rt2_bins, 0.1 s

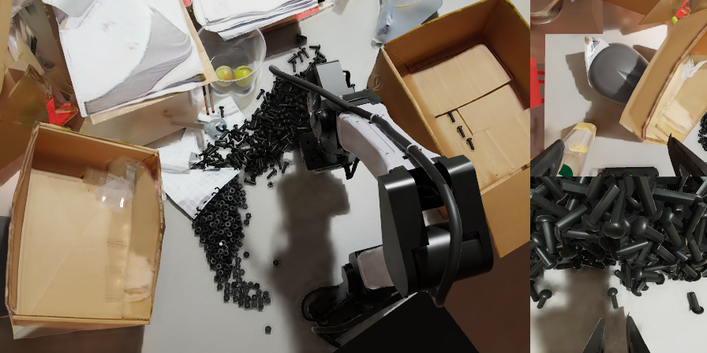R 229 -306 33, 12 -4 -99, -34 -94 0, 17. L 269 274 304, 43 -2 -90, -1 -100 2, 92. Camera -14 -18 932, 29 -19 -94, -55 -84 0

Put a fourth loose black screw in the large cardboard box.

0 128 129 125 130 129 129 209 128 128 128 128 128 128 0
